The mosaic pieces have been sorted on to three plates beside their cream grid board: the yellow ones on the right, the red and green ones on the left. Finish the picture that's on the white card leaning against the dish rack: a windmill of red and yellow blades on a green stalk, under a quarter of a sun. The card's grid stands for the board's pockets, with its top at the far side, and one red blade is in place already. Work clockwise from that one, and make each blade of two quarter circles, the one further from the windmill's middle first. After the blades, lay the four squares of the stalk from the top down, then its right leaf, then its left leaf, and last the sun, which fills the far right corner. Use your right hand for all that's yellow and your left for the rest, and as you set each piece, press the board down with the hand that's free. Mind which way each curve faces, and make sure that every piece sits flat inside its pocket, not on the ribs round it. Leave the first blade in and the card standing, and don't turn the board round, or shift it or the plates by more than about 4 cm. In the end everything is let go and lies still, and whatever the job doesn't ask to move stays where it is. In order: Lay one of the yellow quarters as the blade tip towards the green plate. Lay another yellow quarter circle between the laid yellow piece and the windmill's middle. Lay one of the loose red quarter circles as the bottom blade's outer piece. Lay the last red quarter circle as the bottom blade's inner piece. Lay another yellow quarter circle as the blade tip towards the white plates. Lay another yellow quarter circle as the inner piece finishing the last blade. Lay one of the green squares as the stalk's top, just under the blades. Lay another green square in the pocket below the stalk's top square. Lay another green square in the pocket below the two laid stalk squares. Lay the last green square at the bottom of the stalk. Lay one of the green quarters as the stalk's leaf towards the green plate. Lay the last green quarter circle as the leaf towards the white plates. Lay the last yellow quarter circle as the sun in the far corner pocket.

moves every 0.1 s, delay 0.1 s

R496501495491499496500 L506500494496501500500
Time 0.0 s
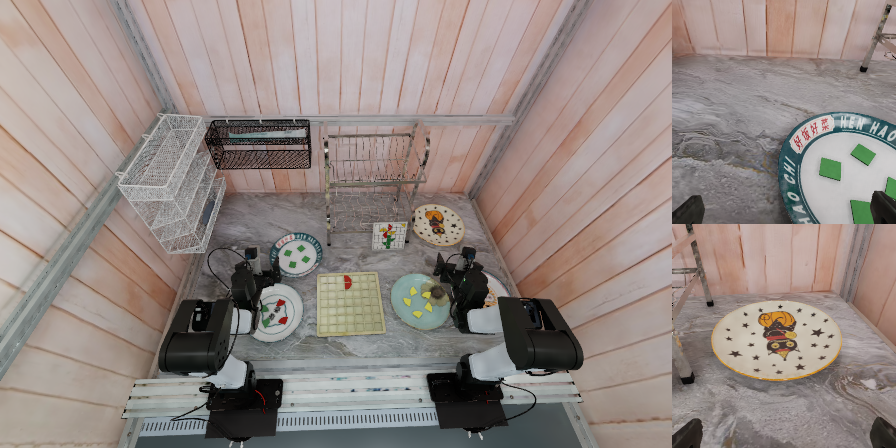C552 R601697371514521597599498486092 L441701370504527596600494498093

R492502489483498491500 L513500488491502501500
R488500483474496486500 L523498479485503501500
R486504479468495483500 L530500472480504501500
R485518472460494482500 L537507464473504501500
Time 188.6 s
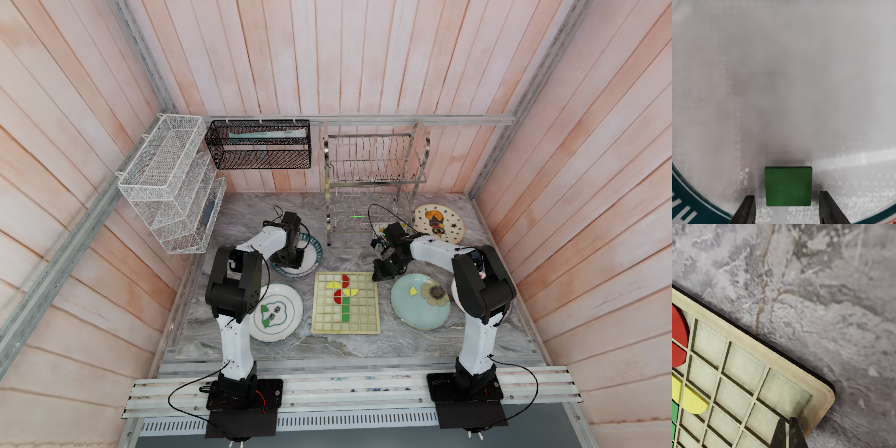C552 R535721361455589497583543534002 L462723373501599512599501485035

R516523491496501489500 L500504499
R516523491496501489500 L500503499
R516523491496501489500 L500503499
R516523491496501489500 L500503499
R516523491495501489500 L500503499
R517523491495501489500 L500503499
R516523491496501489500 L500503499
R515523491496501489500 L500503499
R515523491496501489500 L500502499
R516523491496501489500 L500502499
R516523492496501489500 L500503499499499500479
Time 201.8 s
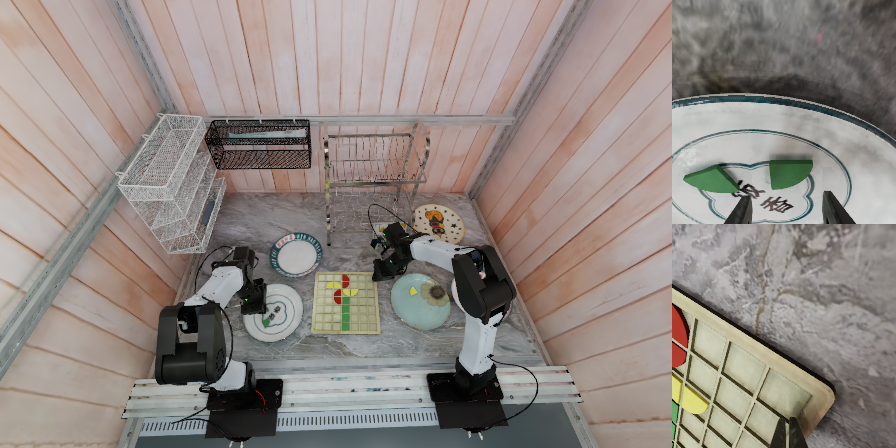C552 R535721361455589497583543534002 L443719334516599503485500599039

R516523491496501489500 L495504498
R516523491496501489500 L496503499
R516523491496501489500 L498501499
R516523491495501489500
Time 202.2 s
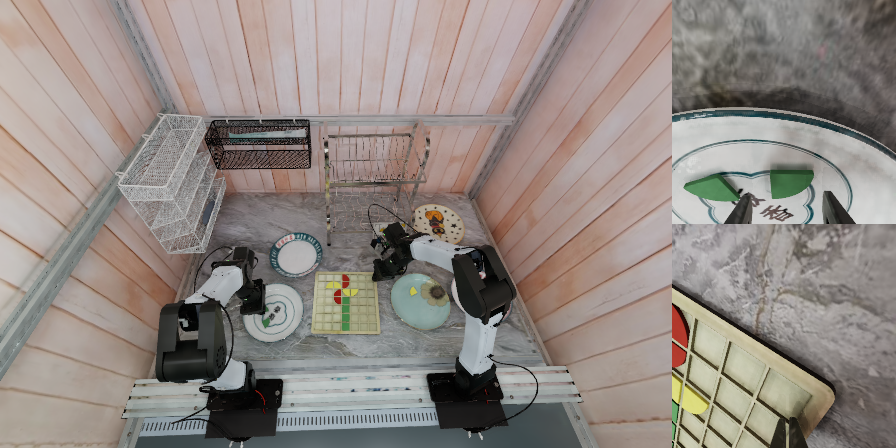C552 R535721361455589497583543534002 L442720334514599501484501599039

R516523490495501489500
R516523491496501489500
R515523491496501489500 L499502501
R516523492496501489500 L498504503
R516523491496501489500 L498505503
R516523491496501489500 L499505503
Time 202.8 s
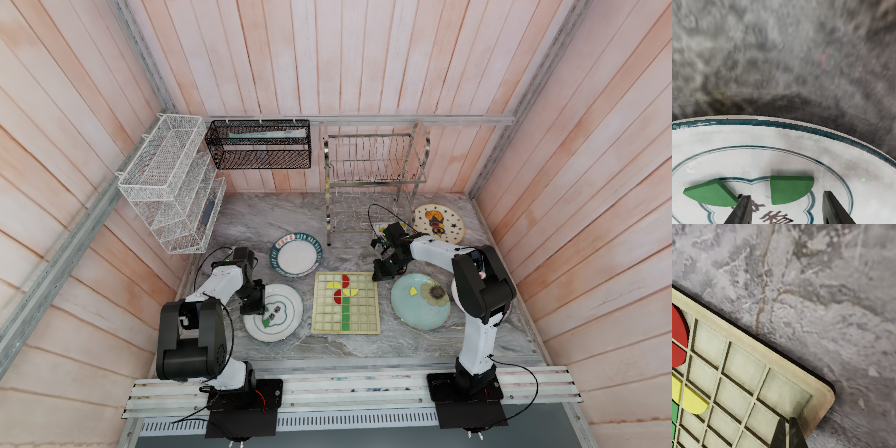C552 R535721361455589497583543534002 L441721334514599500483502599039

R516523491496501489500 L499504503
R516523491496501489500 L500506502
R516523491496501489500 L500507501
R516523491495501489500 L500507500
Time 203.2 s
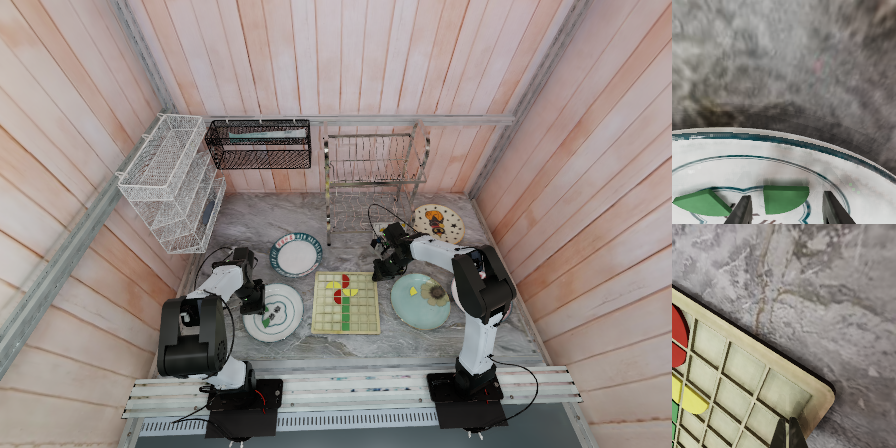C552 R535721361455589497583543534002 L441722334514599501483502599039

R516523491495501489500 L500505501
R516523491496501489500 L500505501
R515523492496501489500 L500505500
R516523492496501489500 L500505501
R516523491496501489500 L500505501
R516523491496501489500 L500505500
R516523491496501489500 L500505501
R516523491496501489500 L500505501
R516523491496501489500 L500507500
R516523491496501489500 L500508501
R516523491496501489500 L500508500500501500476
R516523491496501489500 L500508500500501500476
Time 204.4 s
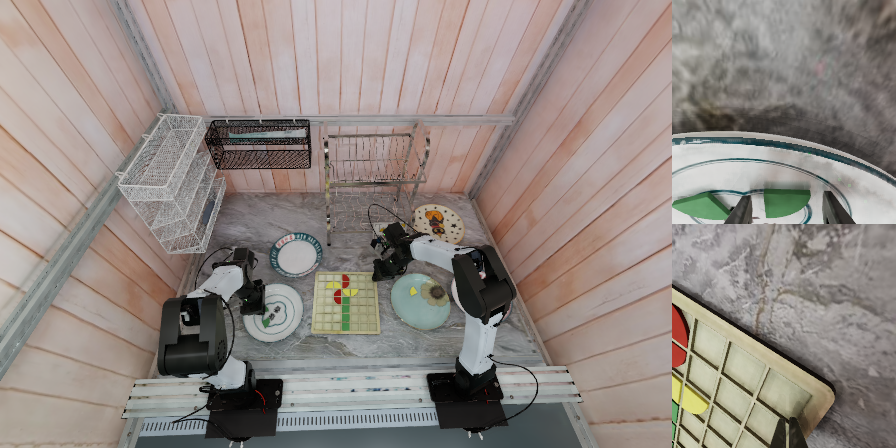C552 R535721361455589497583543534002 L441722335514599502483500599029

R516523491495501489500 L501507497499501499486
R516523491495501489500 L501507496498501499492
R516523491496501489500 L501507496498501499492
R515523491496501489500 L501507496498501500492
R516523492496501489500 L501498496
R516523491496501489500 L501490496
R516523491496501489500 L509478496499506500490
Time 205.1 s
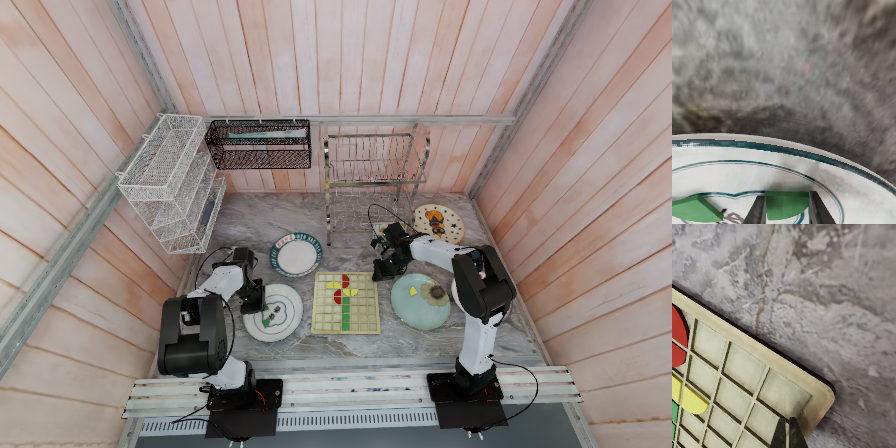C552 R535721361455589497583543534002 L441722335514599502483500599023

R516523491496501489500 L516467497501511500490
R516523491496501489500 L531463501505523501490
R516523491496501489500 L544465501507532501490
R516523491496501489500 L555474499507538502490
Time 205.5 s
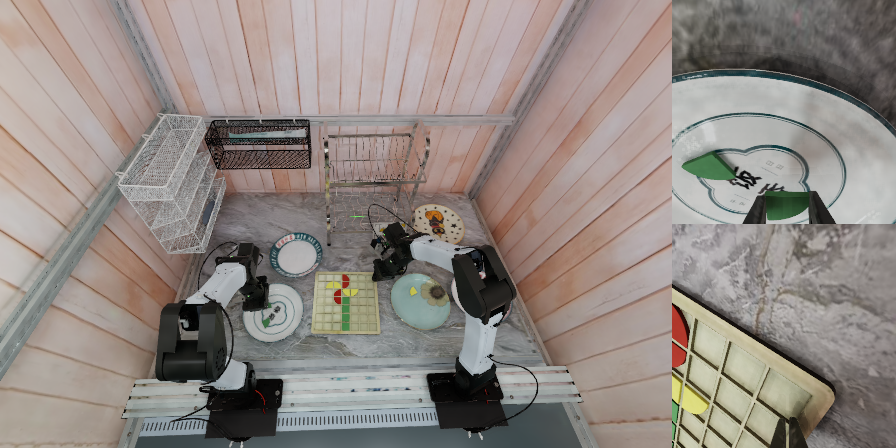C552 R535721361455589497583543534002 L449714335513599502500498600023

R516523491495501489500 L558479499507539503490
R516523491495501489500 L561483501508539503490
R516523491496501489500 L563485503509539503490
R516523492496501489500 L565490504508539503490
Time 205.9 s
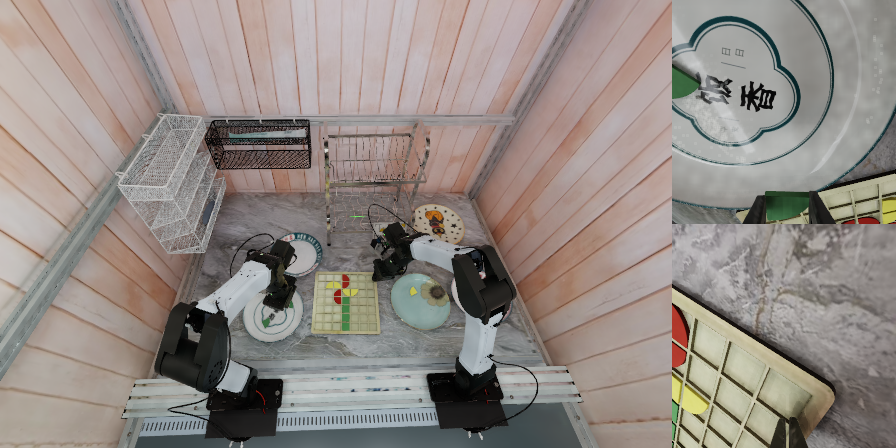C552 R535721361455589497583543534002 L469710335512599503541492591023

R516523492496501490500 L566494505508539504490
R516523491496501489500 L566495507509539504490
R515523491496501489500 L567496508509539503490
R515523490496501489500 L565497509510540503490
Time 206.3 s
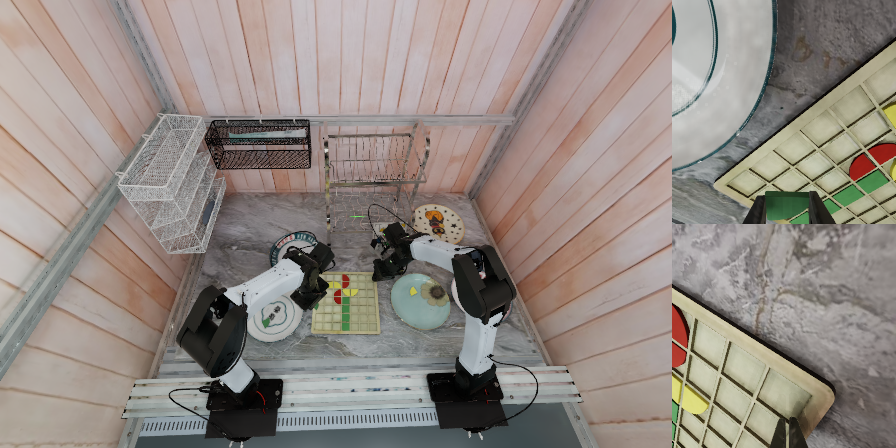C552 R535721361455589497583543534002 L491710334509600503574491567023

R516523491496501489500 L563499508509541503490
R516523491495501489500 L558502507509541503490
R517523491495501489500 L555504506509542503490
R516523491496501489500 L545509505509541504490
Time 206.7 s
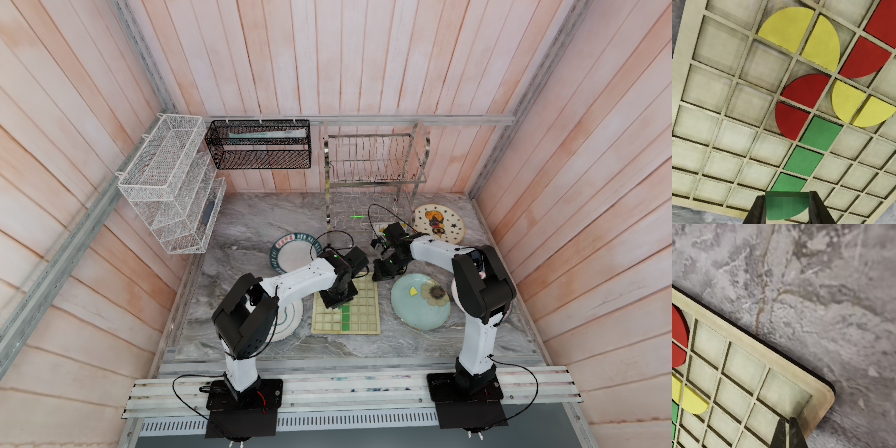C552 R535721361455589497583543534002 L509713335507600506594492532023

R515523491496501489500 L539513505509541504490
R515523491496501490500 L526514506507530502490
R516523491496501489500 L518514506505520500490
R516523491496501489500 L513506507504512498490
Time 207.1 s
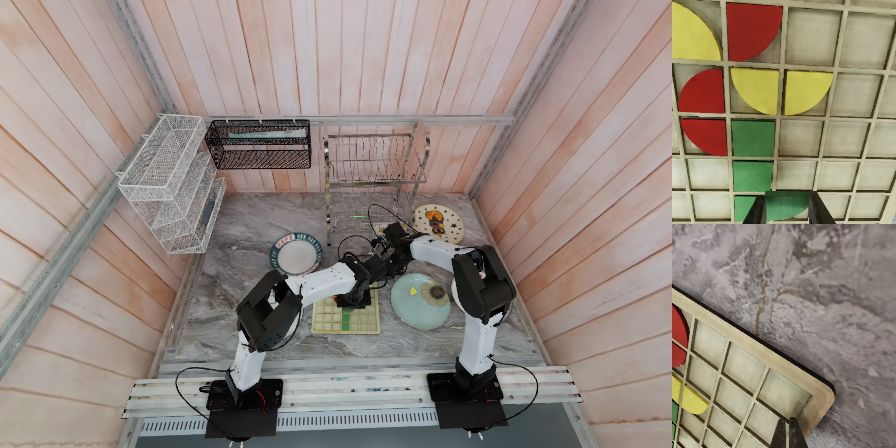C552 R535721361455589497583543534002 L517719335504600508600496502023

R516523490495501489500 L511501505504507498490
R516523491495501489500 L508500503503505498490
R516523491495501489500 L507500502502504499490
R515523491496501489500 L506500502502503499490
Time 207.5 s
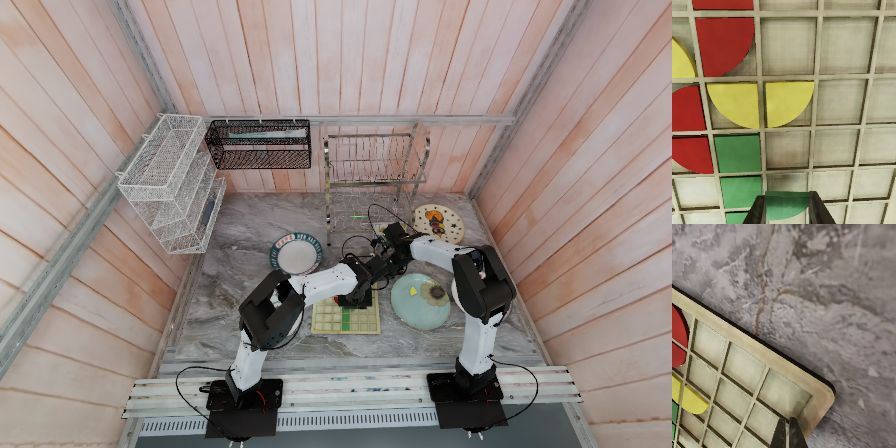C552 R535721361455589497584543534002 L518719336505599509600495498023

R515523492496501490500 L506500501502503499490
R515523492496501490500 L505500502502502499490
R516523491496501489500 L504499501
R515523490496501489500 L503500500
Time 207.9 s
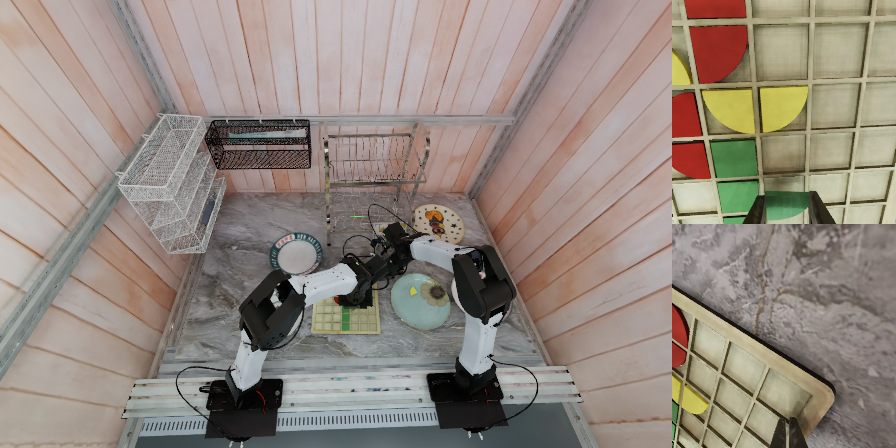C552 R535721361455589497584543534002 L518719337506599511600494496023

R516523490495501489500
R516523491495501489500
R516523491495501489500
R515523491496501489500
R515523492496501490500 L500502500
R516523492496501490500 L500506500
R516523491496501489500 L500507500
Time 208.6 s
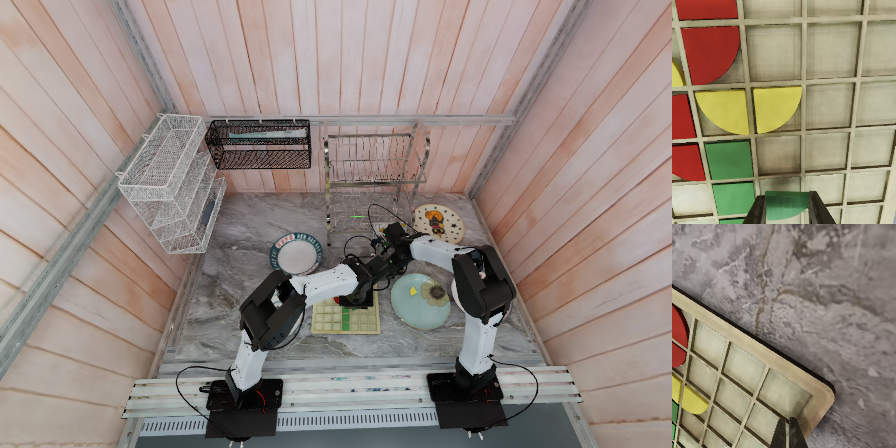C552 R535721361455589497584543534002 L519719337507599511600494496023

R515523490496501489500 L499509499
R515523490495501489500 L498508498
R516523491495501489500 L497506497
R517523491495501489500 L497505497
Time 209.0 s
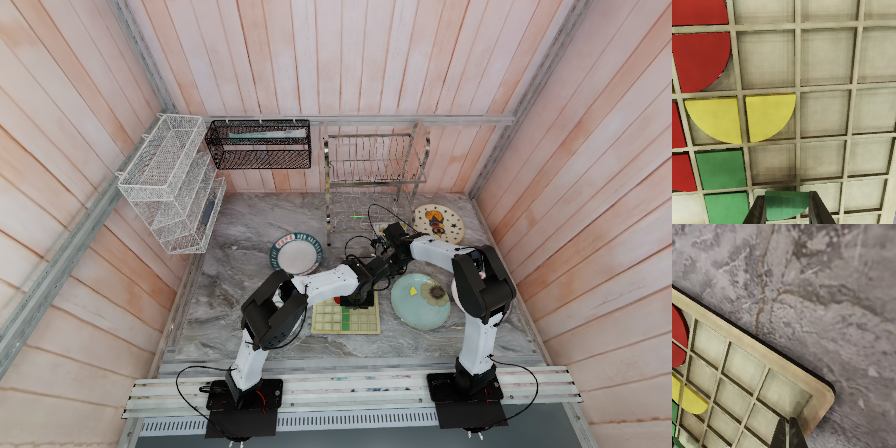C552 R535721361455589497584543534002 L520721337507599512600493496023

R516523491496501489500 L496504497
R515523492496501490500 L496504497
R515523491496501490500 L496504497
R516523491496501489500 L496503498
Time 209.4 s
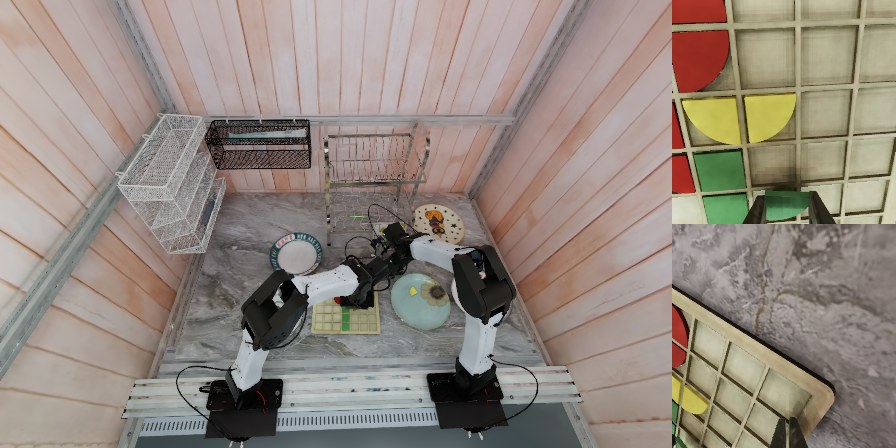C552 R535721361455589497584543534002 L519721337507599511600494495023

R515523490496501489500 L498501499
R516523490495501489500
R516523490495501489500
R516523491495501489500
R515523491496501489500 L499499499
R515523492496501490500 L497500497499501502490
R516523492496501490500 L495500495498501502490
R516523491496501489500 L494500494497500503490
R515523490496501489500 L492501492497500504490
R516523490495501489500 L492501492497500504490
R516523491495501489500 L492501492497501504490
R516523491495501489500 L492501492497501504490
R515523491496501489500 L493501492497501504490
R515523492496501490500 L493501492497500504490
R516523492496501490500 L493502492497500504490
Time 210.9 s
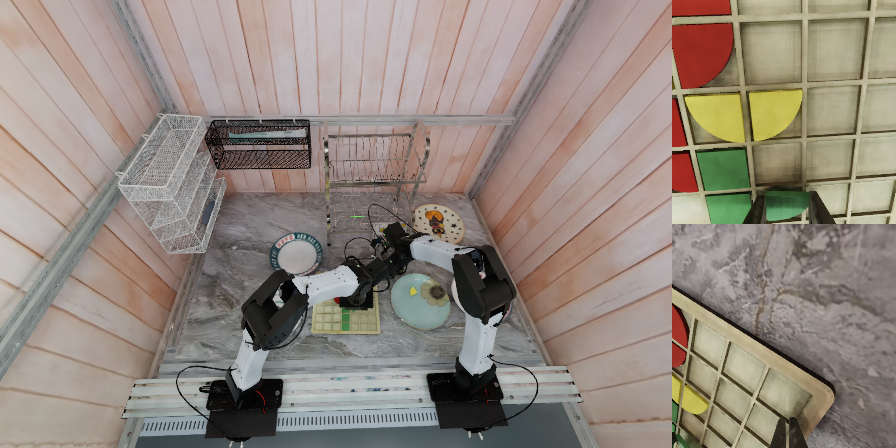C552 R535721361455589497584543534002 L519721337506599511600494495023

R516523491496501489500 L493501493497500503490
R515523490496501489500 L493501493497500503490
R515523490495501489500 L497501497
R516523491495501489500 L498501497
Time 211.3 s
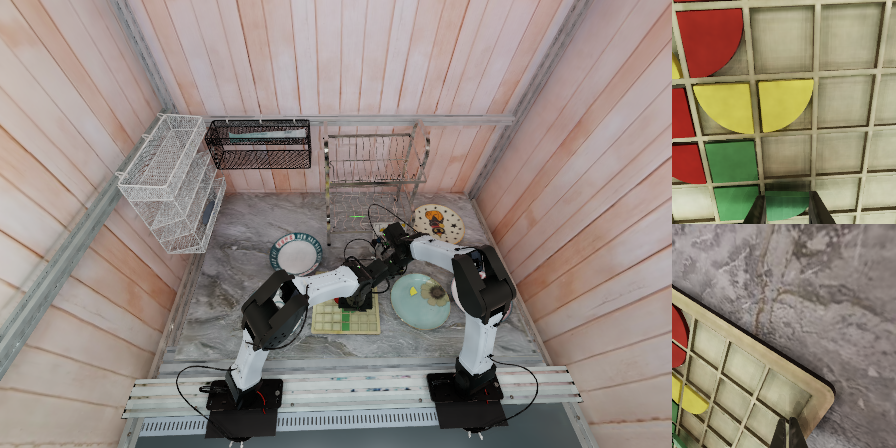C552 R535721361455589497584543534002 L518722335503599510600497495023

R516523491495501489500 L499501497
R516523491496501489500 L499501498
R515523492496501490500 L499501498
R516523492496501490500 L499501498
R515523491496501489500 L498501498
R515523490496501489500 L498500498
R516523490496501489500 L498501499
R517523491495501489500 L498500499
R517523490495501489500 L498500499
R516523490495501489500 L498500499
R515523491496501489500 L498500499
R515523491496501490500 L498500499
R515523492496501490500 L498500499
R516523491496501489500 L499500499
R515523490495501489500 L499500498
R516523490495501489500 L499501498
R516523491496501489500 L499500499
R516523491496501489500
R515523491496501489500 L499500499
R516523491496501489500
R516523491496501489500 L500500499
R516523491496501489500 L500500499499500500514
R516523491495501489500 L500500499499500500512
R516523491495501489500 L501500500500500500509
R516523491496501489500 L511499509505500495500
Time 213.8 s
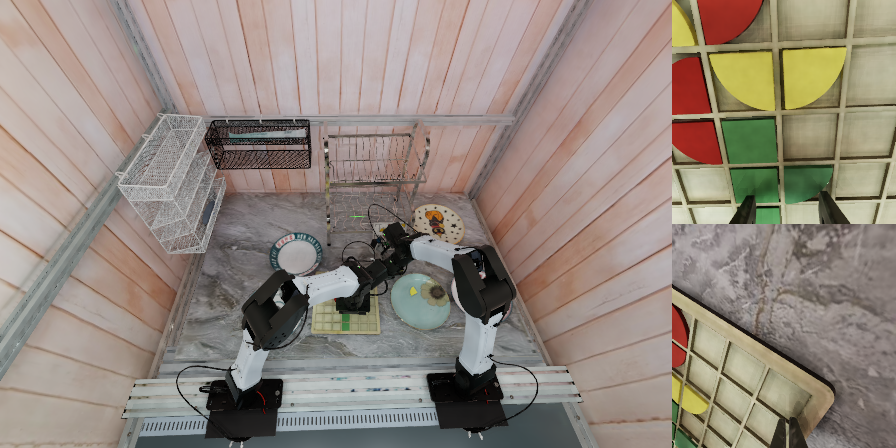C552 R535721361455589497584543534002 L514722331498600503600502495034

R515523492496501490500 L515498513507500493500
R515523492496501490500 L515498513507500493500
R516523491496501489500 L515498513506500494500
R515523490496501489500 L513498512506500494500
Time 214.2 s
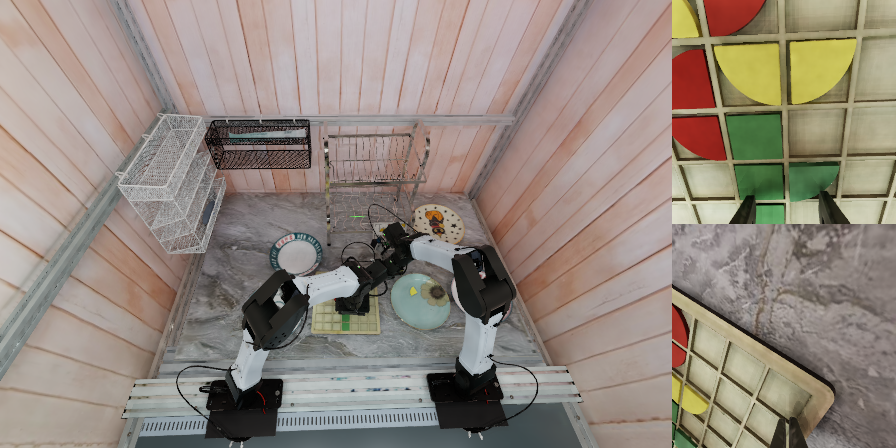C552 R535721361455589497584543534002 L515722332499600504600501495034

R516523490495501489500 L511498510505500495500
R516523490495501489500 L507498507503500497500
R516523491495501489500 L503499504
R515523491496501489500
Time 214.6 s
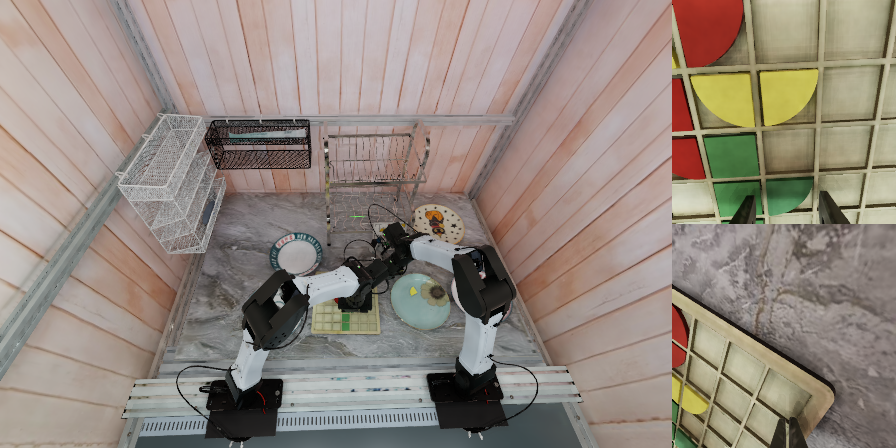C552 R535721361455589497584543534002 L518722335504600508600497495034

R515523492496501490500
R516523492496501490500
R516523491496501489500
R515523490496501489500 L499490500
R515523490495501489500 L499481500
R516523491495501489500 L495468499
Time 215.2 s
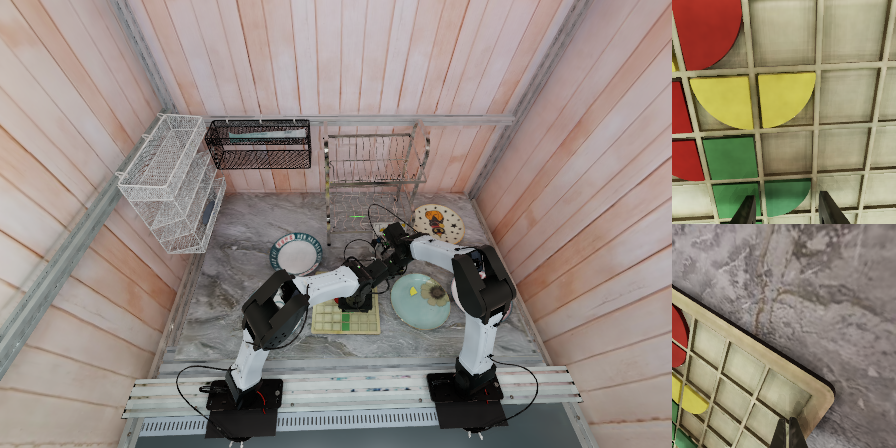C552 R535721361455589497584543534002 L517722334503600508600497495034

R516523491495501489500 L492456499500498499500
R516523491496501489500 L474452496498494498500
R515522492496501490500 L458450494497489497500
R516523492496501490500 L437460491494484497500
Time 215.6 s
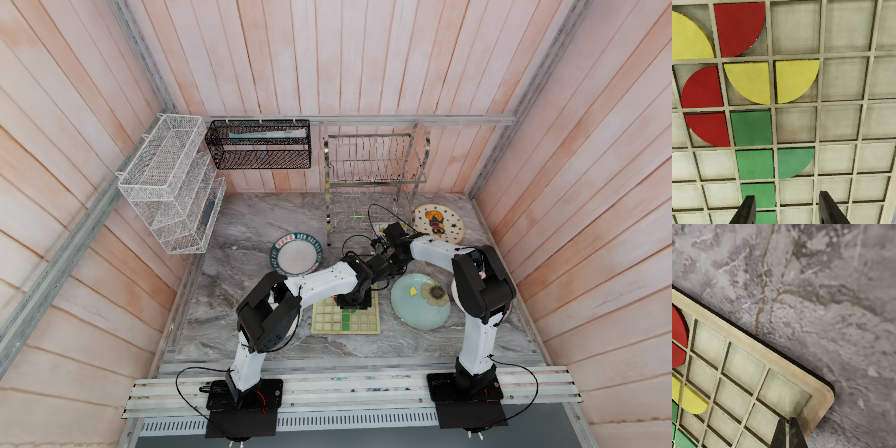C552 R535721361455589497584543534002 L513711335504600508600496499034

R515523491496501490500 L423473486491482498500
R515523491496501489500 L418487481489482499500
R515523490495501489500 L420492480490483499500
R516523490495501489500 L422497480491485498505
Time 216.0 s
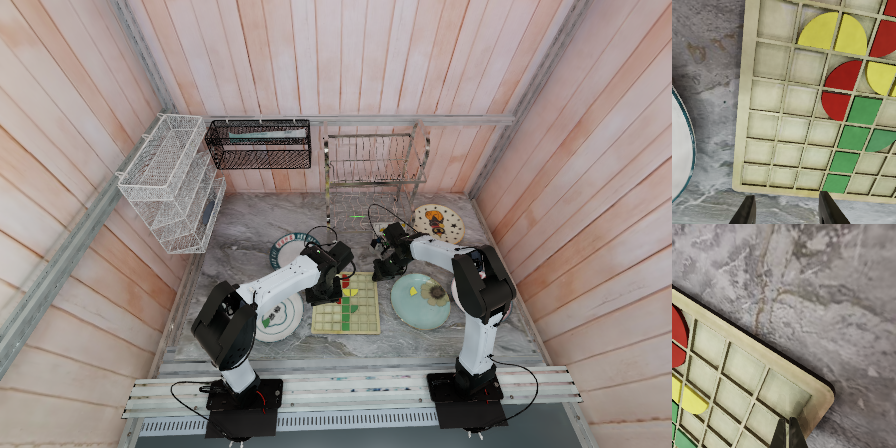C552 R535721361455589497584543534002 L487705332503600502598497521034

R516523491496501489500 L423499480491486497505
R516523491496501490500 L427504481491487497500
R515523491496501489500 L432507482491488497500
R516523490495501489500 L444513483492490498500
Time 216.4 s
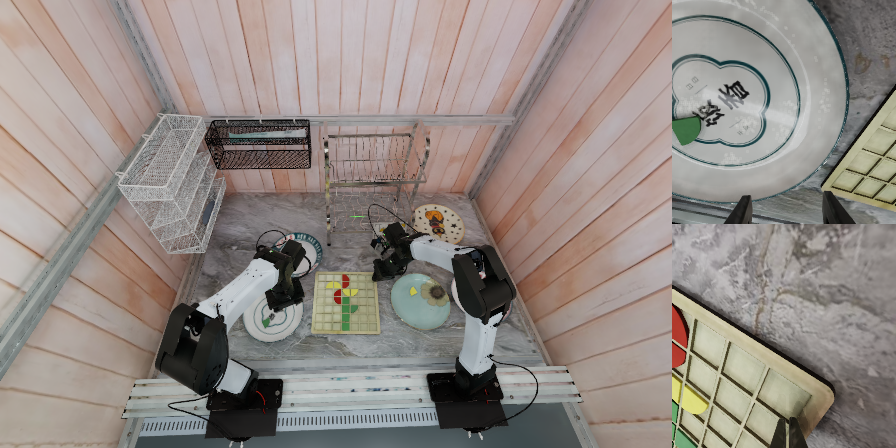C552 R535721361455589497584543534002 L461707328504600495591499542039

R516523490495501489500 L452517484493492498500
R516523491496501489500 L467521487494494497500
R515523491496501490500 L478524492496495497500
R515523491496501490500 L491524497499498497500
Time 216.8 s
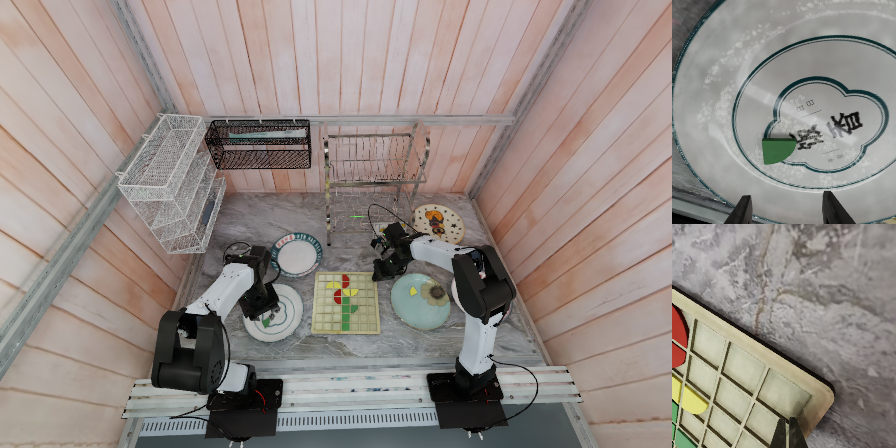C552 R535721361455589497584543534002 L446714324504599487585503553039

R516523491496501489500 L498524499
R516523490495501489500 L501514502501501497500
R516523490495501489500 L502507503502500497500
R516523490495501489500 L502502503501500497500
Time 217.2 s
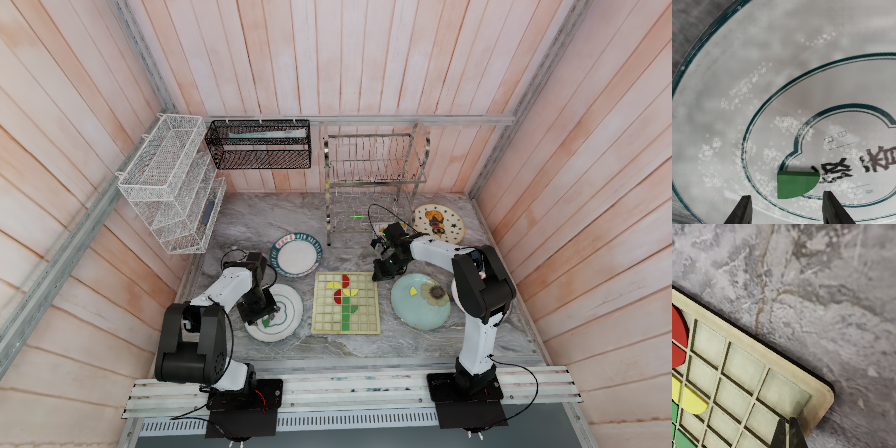C552 R535721361455589497584543534002 L445719323505599486585503553039

R515523491496501489500 L502501500
R515523491496501490500 L502500498
R515523491496501490500 L502500497
R516523491496501489500 L502500497
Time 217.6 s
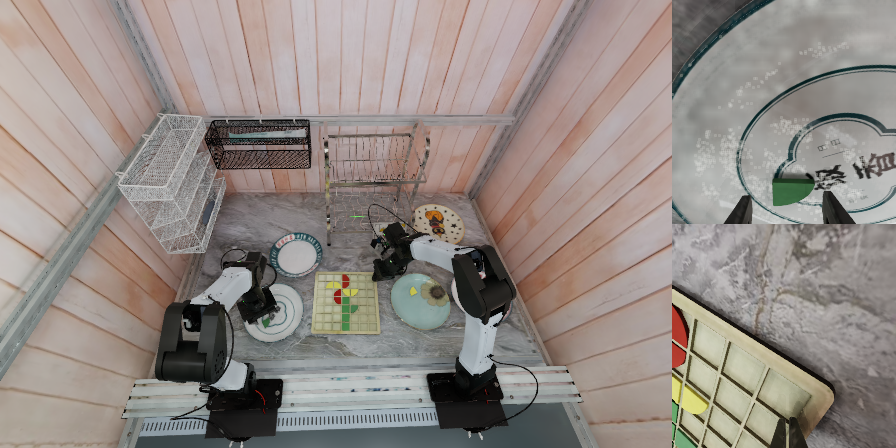C552 R535721361455589497584543534002 L445720324506599487584502553039

R516523490495501489500 L501500497
R516523490495501489500 L501500498
R516523490495501489500 L500500498
R515523491496501489500
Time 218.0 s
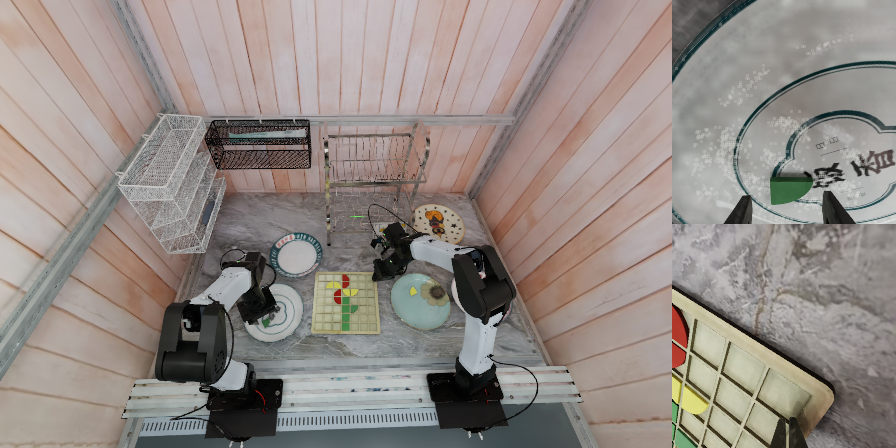C552 R535721361455589497584543534002 L446720324507599487585501553039

R515523491496501490500
R515523491496501490500
R516523491496501489500 L503502499500501500500
R516523490495501489500 L505503499
R516523490495501489500 L505504499
R516523490495501489500 L504504502
R515523491496501490500 L504506503
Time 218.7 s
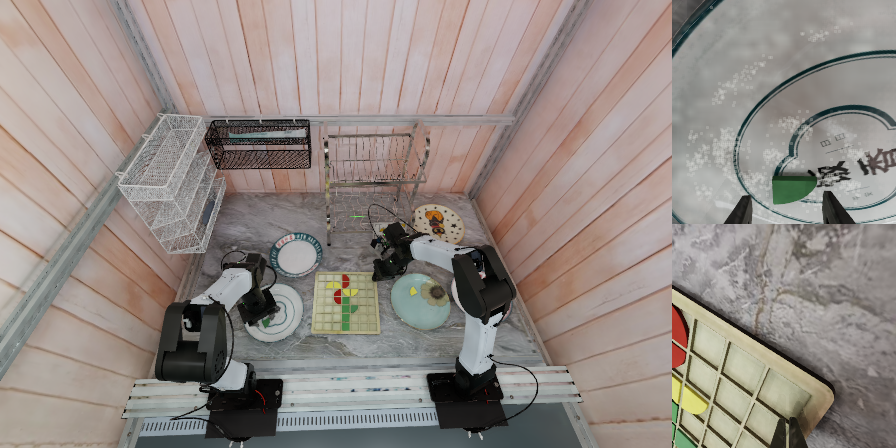C552 R535721361455589497584543534002 L446720322507599485585502553039

R515522491496501490500 L503507504
R515523491496501490500 L503508504
R515523490496501489500 L503508504
R515523490495501489500 L503505505
